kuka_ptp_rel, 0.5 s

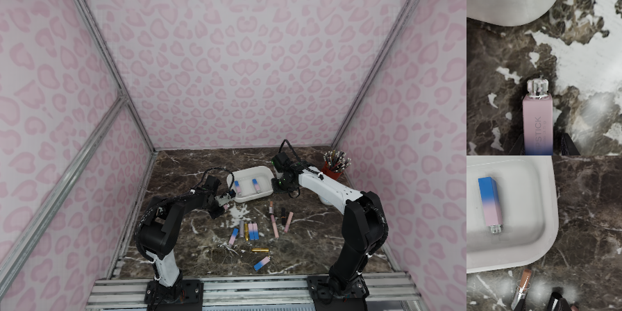R joints 26 104 83 -53 6 18, 371 -146 116, 28 3 -96, 12 -99 1, 28. L joints -22 104 57 -29 12 38, 319 138 14, 15 -30 -94, -88 -48 1, 29. Camera -90 77 893, 66 -1 -75, -2 -100 -1

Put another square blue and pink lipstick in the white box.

R: PTP_REL {A1 -0.52, A2 -1.47, A3 -0.67, A4 -1.05, A5 -0.14, A6 -0.20}
R: GRIP(28.1)
L: PTP_REL {A1 -0.17, A2 0.03, A3 -0.02, A4 0.11, A5 -0.04, A6 -0.17}
L: GRIP(28.1)
